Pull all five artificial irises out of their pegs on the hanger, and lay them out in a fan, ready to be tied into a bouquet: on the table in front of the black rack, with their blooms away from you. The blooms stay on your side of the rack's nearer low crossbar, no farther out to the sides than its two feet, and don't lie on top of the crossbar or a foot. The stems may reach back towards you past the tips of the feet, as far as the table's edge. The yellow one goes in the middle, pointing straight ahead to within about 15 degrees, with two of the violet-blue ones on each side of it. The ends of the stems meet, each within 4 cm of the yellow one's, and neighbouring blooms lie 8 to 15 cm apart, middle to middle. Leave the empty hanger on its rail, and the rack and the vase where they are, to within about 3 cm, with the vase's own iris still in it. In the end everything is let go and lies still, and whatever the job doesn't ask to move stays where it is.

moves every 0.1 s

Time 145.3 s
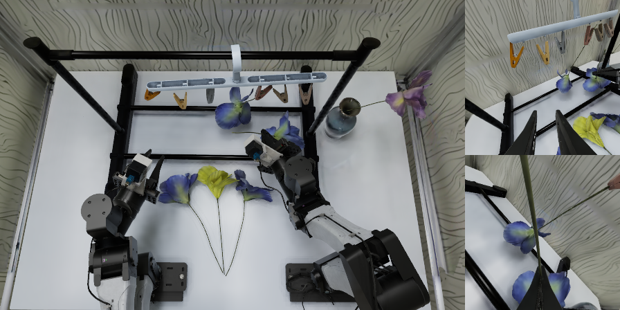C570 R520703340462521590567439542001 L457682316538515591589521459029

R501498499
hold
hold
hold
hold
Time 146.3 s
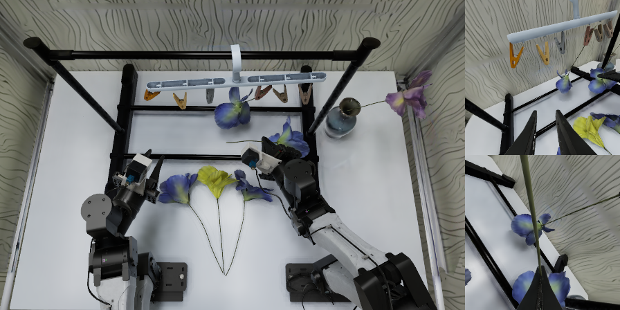C570 R520704334462532587553430548001 L457682316538515591589521459029

R501522451479484451499
R504522447477482449499
R509524440473480446499
R514524434471478444499
R518521428468474442499
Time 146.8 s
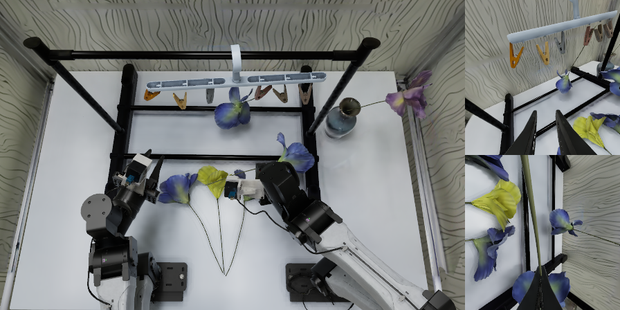C570 R516704315471568567495429570001 L457682316538515591589521459029

R523519424466472440499
R525522423464471439499
R527523424463470440499
R525538433466473445499
R521548442469475451499
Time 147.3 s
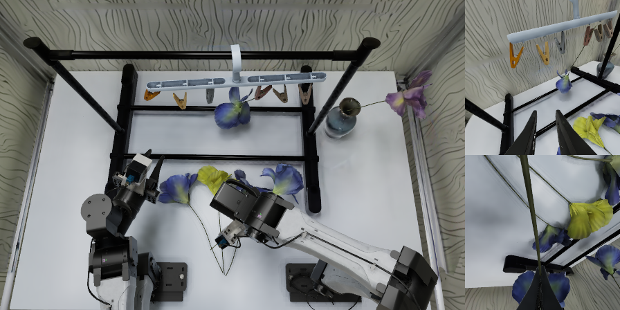C570 R516714290508595530433483573001 L457682316538515591589521459029

R518554459478483464499
R516553473484490475499
R515545484491496486499
R510539490494498492499
R506530492495498496499
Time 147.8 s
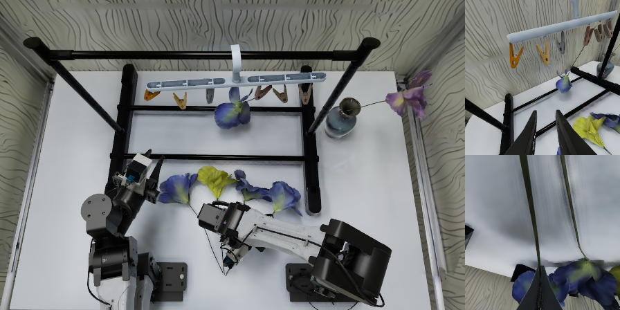C570 R521733283531593519425512565001 L457682316538515591589521459029

R506524492495498496499
R506515493496499496499
R506509493496499495499
R507505493496499495499
R508503492495499495499
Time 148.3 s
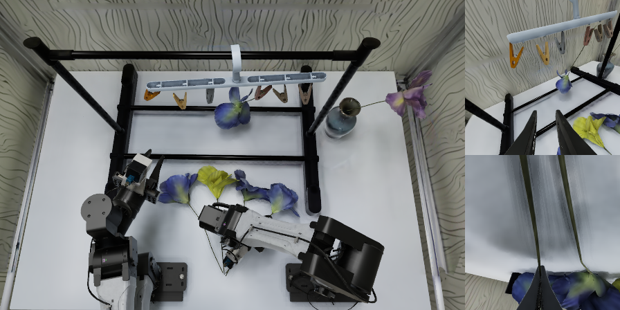C570 R520737283530594519425511565001 L457682316538515591589521459029

R509502491495499494499
R510502491495499494499
R510502491495499494499
R509500493496499495499
R507499495497500496499
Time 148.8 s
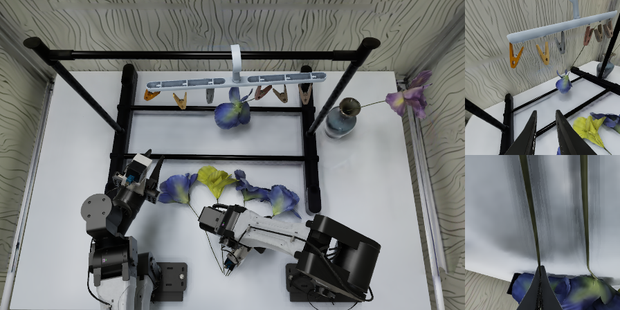C570 R521738282533593516425515564001 L457682316538515591589521459029

R505499497
R502500498
R500500500
hold
hold
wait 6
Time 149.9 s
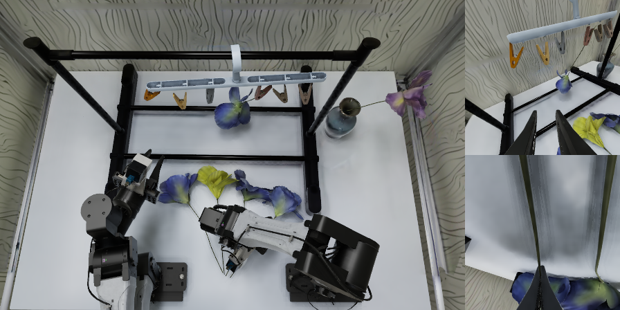C570 R523738281535592515425518564001 L457682316539515591589521459029

R499499501501500501515
R499499501501500501515
R499499501501500501512
hold
hold
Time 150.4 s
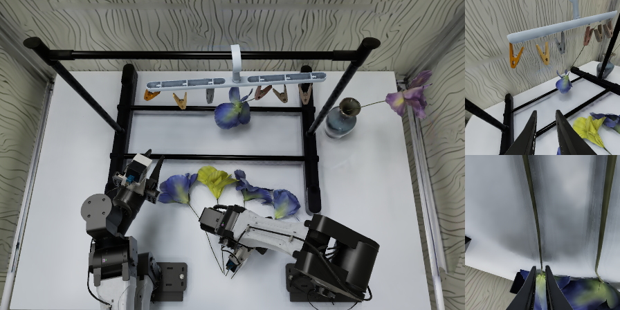C570 R523738281535592515425518564015 L457682316538515591589521459029

hold
R500490500500500500500
R502480499
R508459497498502498505 L513498506506502501500
R514442494497505496505 L525496512512503502500
R534434498497519498510 L542497518517503502500
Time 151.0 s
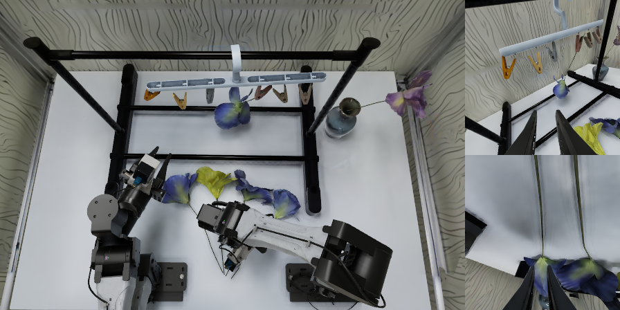C570 R522727281533593515426516565022 L464679317545508589585526454029

R555433501497533500508 L545502523519500501500
R581446506497548500508 L544503524518496499500
R591457506498555499500 L539497524519492498500
R594473504497558498500 L536490524520489497500
R591482504497558497500 L536485523521488495500
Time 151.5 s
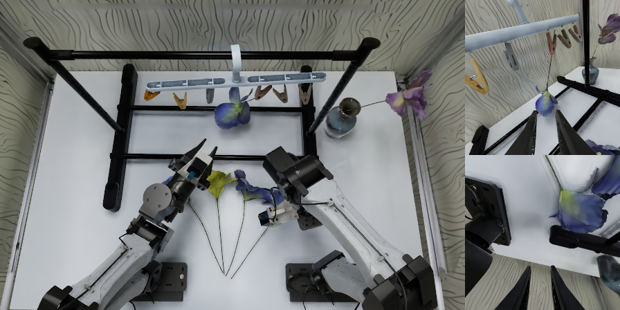C570 R554709287532594491488513598031 L489689326553503585579534450029

R589488505498557498500 L537485529521488494500
R589491508499556498500 L540478536522488492500
R578494508499546498500 L536476545519490492500
R567496508499537498500 L532481548514492493500
R539498507500519499500 L519481543509493495500
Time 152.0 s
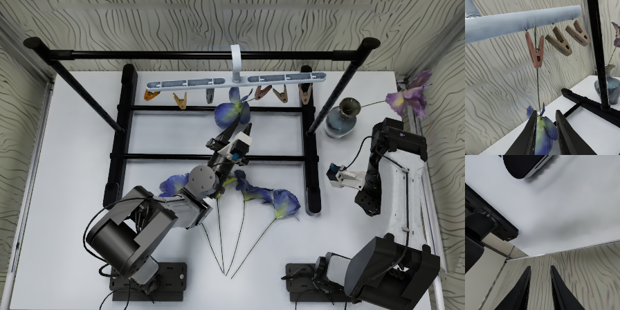C570 R587706289517594470560515579031 L509688342547486587584539461029

R519499506501507499500 L513486538505495497500
R505499504 L507495529501496500500
R502499503 L504504527498496502500
R502499503 L504514523496497504500
R502499503 L503518520495497504500
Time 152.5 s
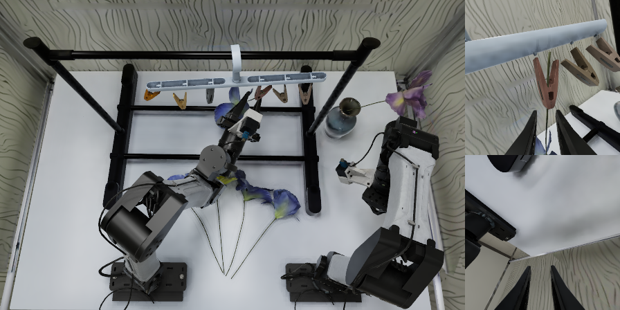C570 R589706290516594469563515576031 L513679353543476587587536467029

R502499503 L501520515494498504500
R502499503 L499521509494498504500
R502499503 L498520506495499504500
R502500502 L498520505495499504500
L498520505495499504500
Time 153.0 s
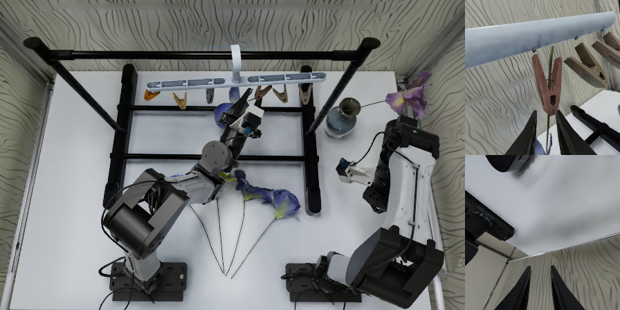C570 R590706290517594470562513577031 L514679355543477588587537467030

L498520505495499504500
L498518504496499504500
L499512502497499503500
L499506500
L499503499
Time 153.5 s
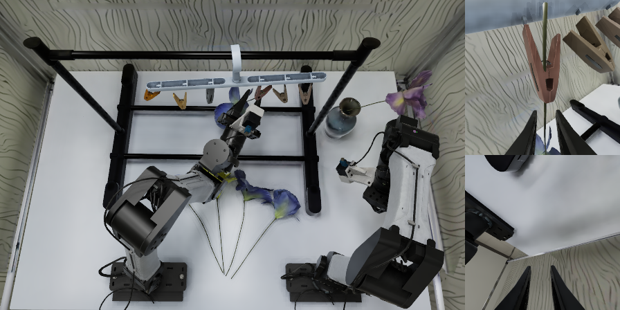C570 R590706291517594470562513577031 L513684356543482589586538466030

L499501499
hold
hold
hold
hold
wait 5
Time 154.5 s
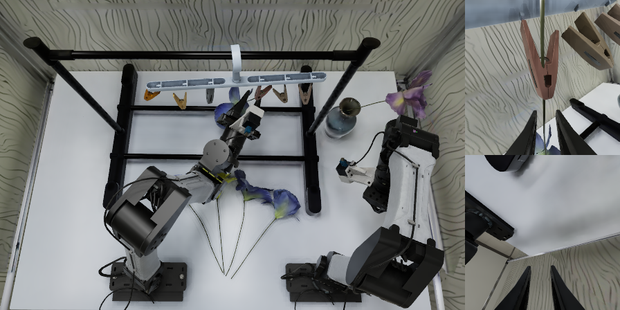C570 R590706291517594470562514577031 L513684356543483589586539466030

L500498499500500499470
L500498499500500499470
L500498499500500499488
hold
hold
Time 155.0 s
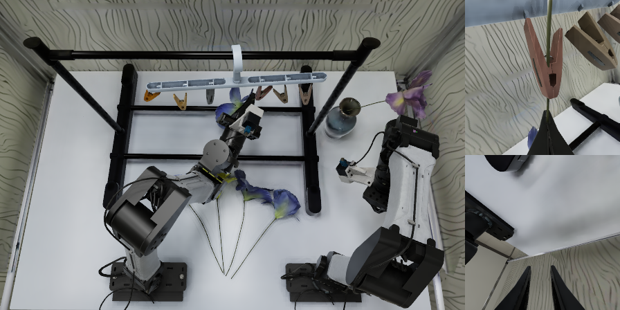C570 R590706291517594470562514577031 L513684356542483589586538467000

hold
L499503500
L497506500501501499500
L494519501501501503500
L493530502501502506500
L492537499501502517500
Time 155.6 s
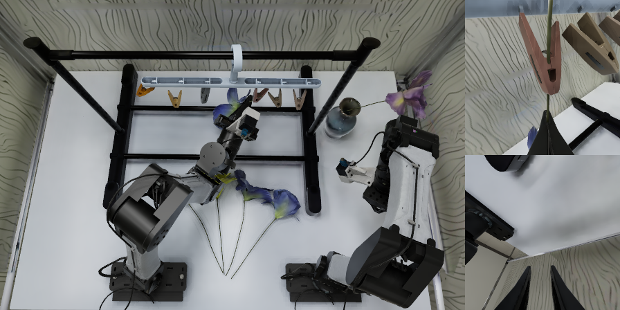C570 R590706291517594470562514577031 L511687356542482589585540467000

L492544494498502527500
L492540485496503535500
L491531480495505538500
L489514474496506536500
L488505472495506533500
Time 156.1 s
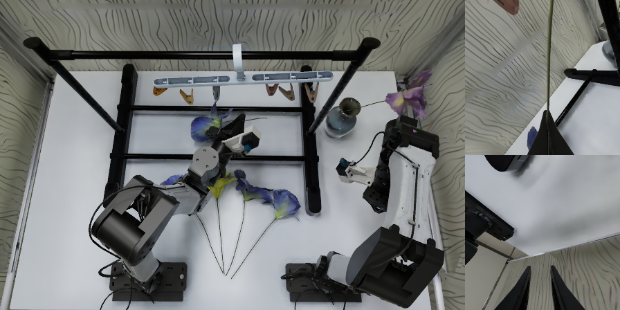C570 R590706291517594470562514577031 L506699348548506588562568461000

L490504475495506527500
L493507478494505523500
L497513485494504516500
L499516491494503511500
L500515496496502506500
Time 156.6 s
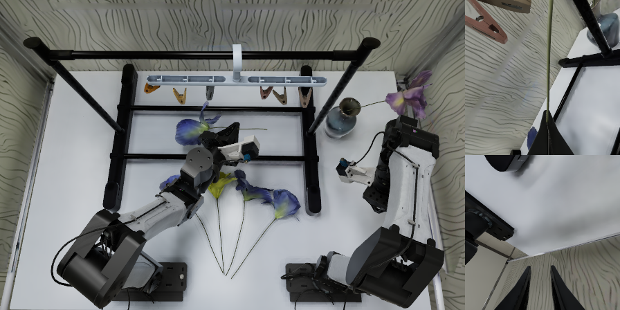C570 R590706291517594470562514577031 L502698342548519586546578457000

L501510498497502504500
L502503499
L503501500
L503498500
L502496501
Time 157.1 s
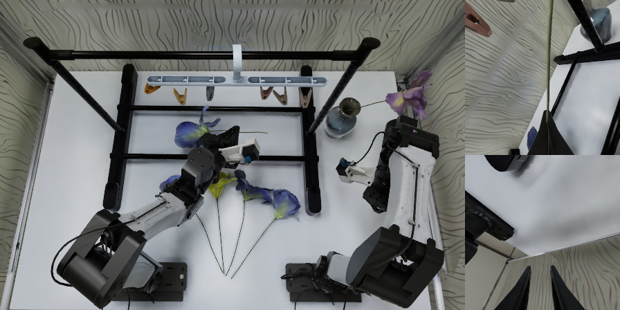C570 R590706291517594470562514577031 L502700341549523584542578454000

L502496501
L501496502
L501496502
L501496502
L501496501
L501497501
L500498501
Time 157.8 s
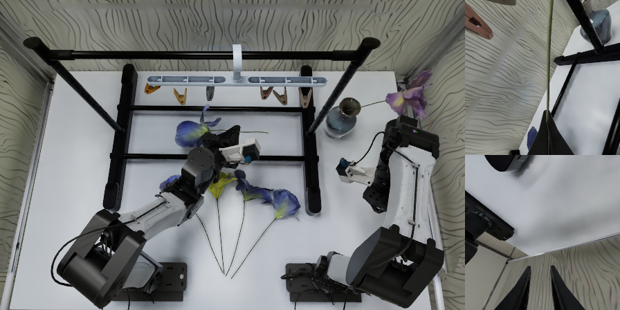C570 R590706291517594470562514577031 L503700342549523584543578454000

hold
L495506491496501508500
L491514480492503517500
L482520463486505528500
L476526449481508536500
L471530440477509540500
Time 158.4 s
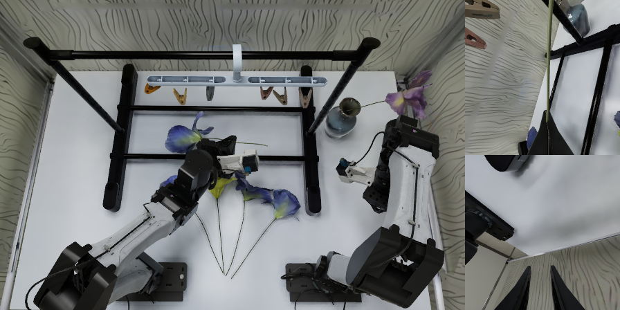C570 R590706291517594470562514577031 L500698332548539579523581446000

L465534435474510543500
L459538429471511545500
L453538423468512547500
L448537415465514549500
L442534408463515551500
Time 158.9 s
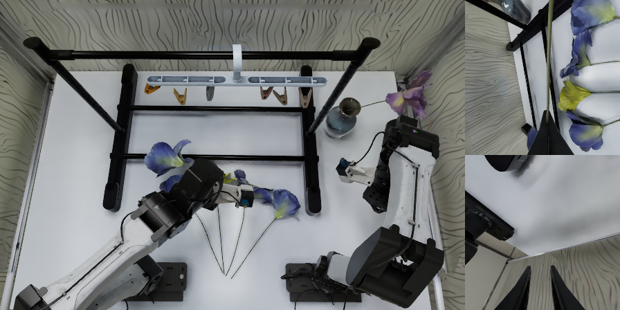C570 R590706291517594470562514577031 L491701308532577555478563425000

L441539407463516549500
L441542408464516548500
L446556421468513542500
L452562434474511535500
L459564453482505525500
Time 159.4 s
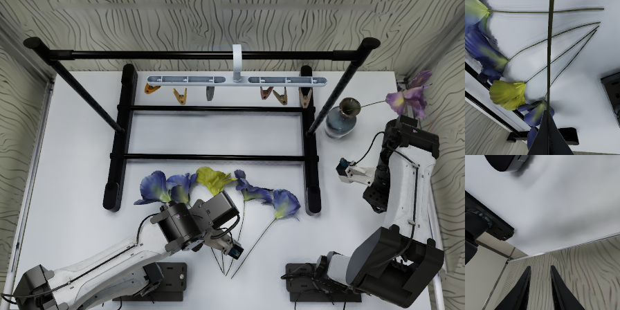C570 R590706291517594470562514577031 L479717281500598520441516420000

L465562464487502518500
L475551477492499511500
L483544484495498506500
L486535488497498505500
L485529488497499505500
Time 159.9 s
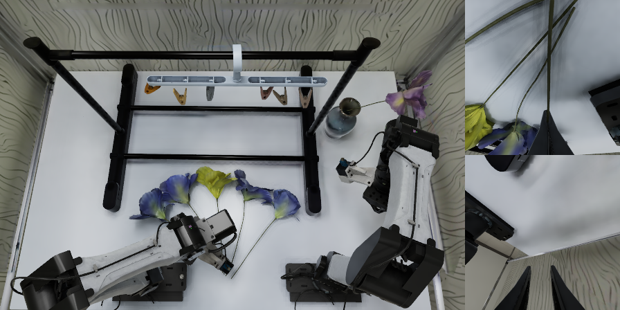C570 R590706291517594470562514577031 L473734274490599512439503421000

L486519490497499505500
L487512491497498505500
L487508492497498505500
L485507491496499506500
L484507490496499507500
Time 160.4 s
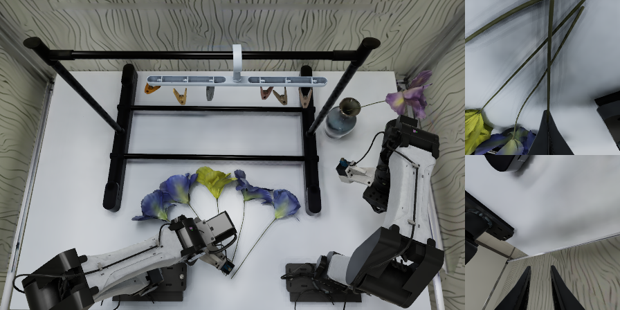C570 R590706291517594470562514577031 L474737274491599513439505421000

L483507490496499507500
L484506491496499507500
L488503493497499505500
L493501495498500503500
L496500497
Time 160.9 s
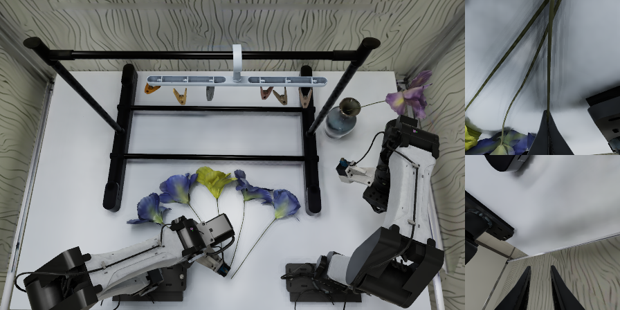C570 R590706291517594470562514577031 L470738272486599510440499420000

L498500499
hold
hold
hold
L501500501500500500516
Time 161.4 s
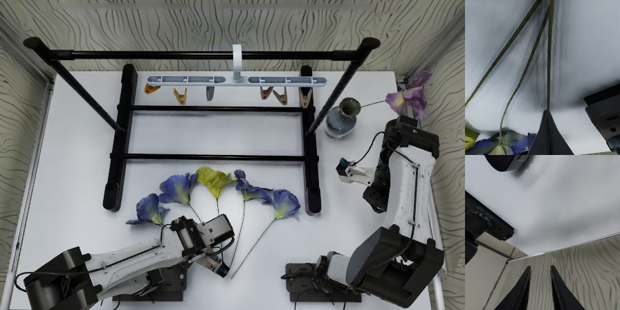C570 R590706291517594470562514577031 L470738271485598509440498420002

L501500500500500500516
L501500501500500500512
hold
hold
hold
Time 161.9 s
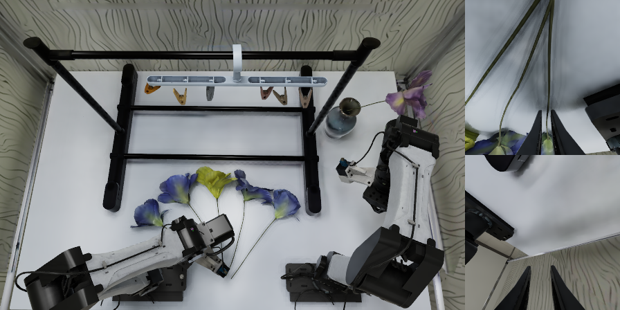C570 R590706291517594470562514577031 L469738271485598509440498420015

L499489500
L498479499500500502500
L491455498498497503507
L486437496496493505507
L468429502497473502512
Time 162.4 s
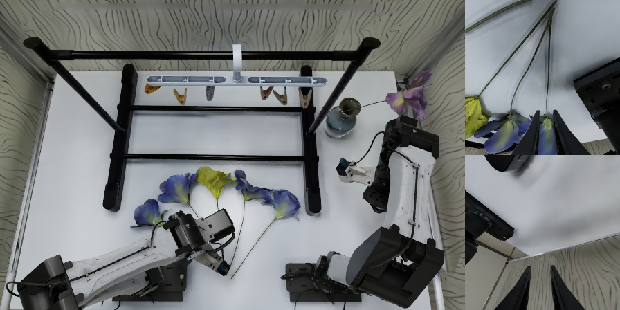C570 R590706291517594470562514577031 L469725272485599508443498418023

L450430506496454500509
L430448508497438501506
L425463505497434502500
L425480501496433503500
L428486501498435503500
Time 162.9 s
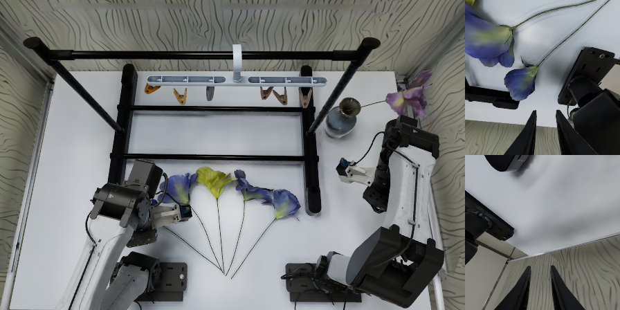C570 R590706291517594470562514577031 L442708278486599494532498405031

L438490502500445503500
L445492503500454503500
L466494504501474502500
L482495507502489502500
L493495506504499503500
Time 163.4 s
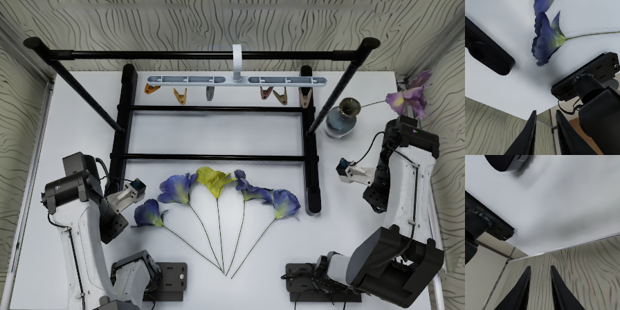C570 R590706291517594470562514577031 L427707277492598483575495434031

L496495506503501503500
L496495505503501503500
L496495505503501503500
L496496505503501502500
L497497503
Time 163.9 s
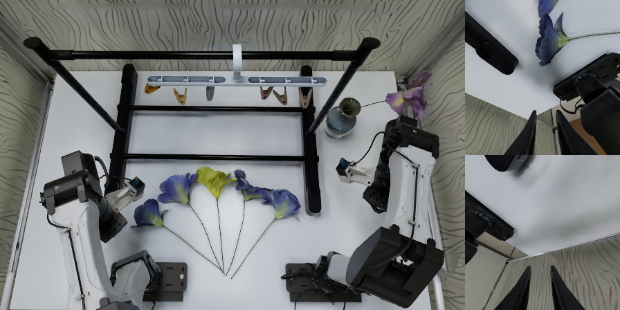C570 R590706291517594470562514577031 L426706278490598485574497433031

L499499502
L499499500
hold
hold
hold
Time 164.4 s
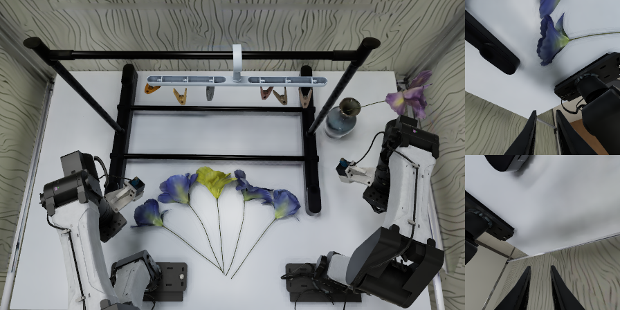C570 R590706291517594470562514577031 L426706278489599486574499433031

hold
hold
hold
hold
hold
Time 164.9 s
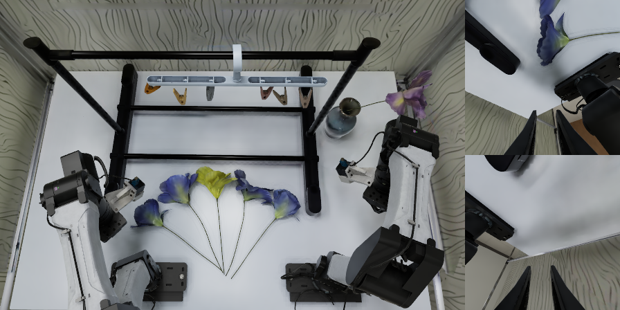C570 R590706291517594470562514577031 L426706278489599486574499432031

hold
hold
hold
hold
hold
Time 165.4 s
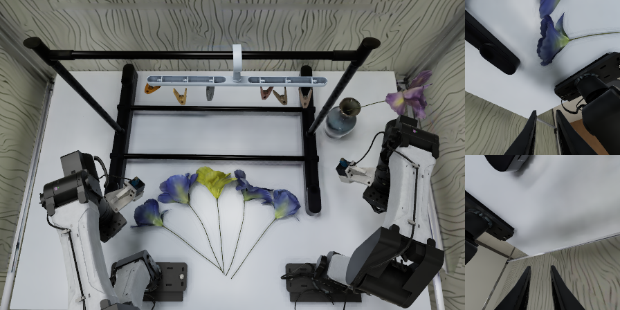C570 R590706291517594470562514577031 L426706278489599486574499432031

hold
hold
hold
hold
hold
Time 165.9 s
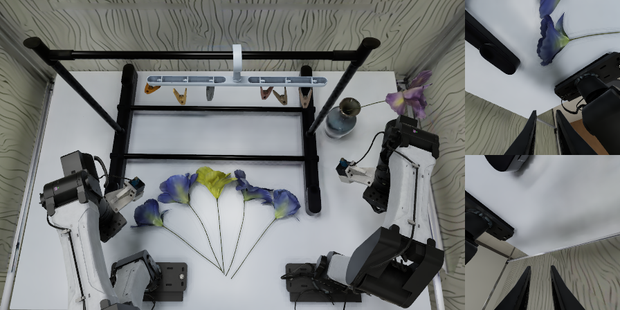C570 R590706291517594470562514577031 L426706278489599486574499432031

done
